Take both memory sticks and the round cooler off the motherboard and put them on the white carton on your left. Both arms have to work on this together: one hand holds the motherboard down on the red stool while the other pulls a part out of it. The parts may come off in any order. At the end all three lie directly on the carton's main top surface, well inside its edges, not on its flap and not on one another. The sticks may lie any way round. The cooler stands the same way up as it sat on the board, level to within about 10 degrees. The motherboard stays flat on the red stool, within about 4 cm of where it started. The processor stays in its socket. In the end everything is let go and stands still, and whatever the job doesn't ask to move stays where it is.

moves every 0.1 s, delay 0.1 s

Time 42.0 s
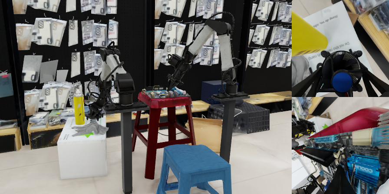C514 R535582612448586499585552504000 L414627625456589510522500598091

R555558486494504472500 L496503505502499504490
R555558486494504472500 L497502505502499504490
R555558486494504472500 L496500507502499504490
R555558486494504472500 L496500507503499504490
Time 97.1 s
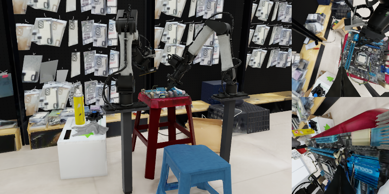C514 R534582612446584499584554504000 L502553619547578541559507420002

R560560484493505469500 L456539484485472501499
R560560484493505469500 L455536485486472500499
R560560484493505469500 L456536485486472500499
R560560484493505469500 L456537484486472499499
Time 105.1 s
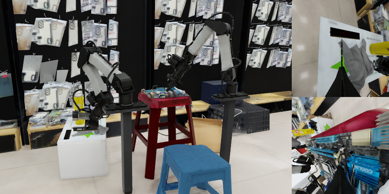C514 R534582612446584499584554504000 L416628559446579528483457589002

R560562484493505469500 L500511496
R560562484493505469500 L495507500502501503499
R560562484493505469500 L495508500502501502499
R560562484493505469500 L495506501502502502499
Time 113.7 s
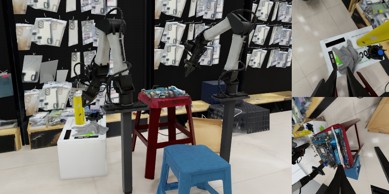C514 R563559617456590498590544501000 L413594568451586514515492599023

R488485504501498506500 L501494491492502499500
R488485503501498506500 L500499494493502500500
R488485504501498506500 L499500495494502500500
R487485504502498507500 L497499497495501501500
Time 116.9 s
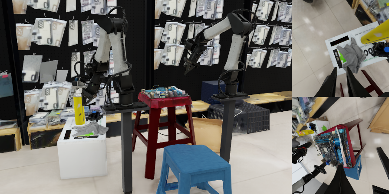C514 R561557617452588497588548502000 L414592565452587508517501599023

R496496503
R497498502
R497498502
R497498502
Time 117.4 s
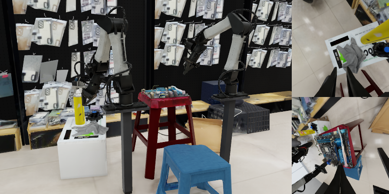C514 R561556618451587497587549502000 L414592565452587508517501599023

done
